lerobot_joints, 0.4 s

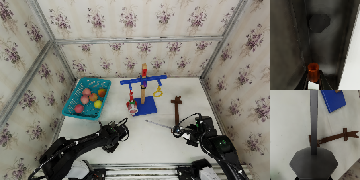R joints 11 40 44 -61 -8 -61, 180 -243 169, 52 25 -82, 84 -31 44, 20. L joints -47 81 42 -57 -19 -13, 163 208 39, 17 31 -94, -55 -76 -35, 18. Camera -113 27 923, 63 0 -78, -2 -100 -1
{"right_j1.pos": 10.9, "right_j2.pos": 40.4, "right_j3.pos": 44.5, "right_j4.pos": -60.9, "right_j5.pos": -8.3, "right_j6.pos": -61.3, "right_grip.pos": 21, "left_j1.pos": -47.1, "left_j2.pos": 81.1, "left_j3.pos": 42.2, "left_j4.pos": -57.3, "left_j5.pos": -19.2, "left_j6.pos": -13.0, "left_grip.pos": 20}

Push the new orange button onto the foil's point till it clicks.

{"right_j1.pos": 18.5, "right_j2.pos": 67.3, "right_j3.pos": 56.1, "right_j4.pos": -69.8, "right_j5.pos": -9.2, "right_j6.pos": -66.5, "right_grip.pos": 9, "left_j1.pos": -58.9, "left_j2.pos": 76.8, "left_j3.pos": 50.1, "left_j4.pos": -62.8, "left_j5.pos": -35.2, "left_j6.pos": -9.6, "left_grip.pos": 5}
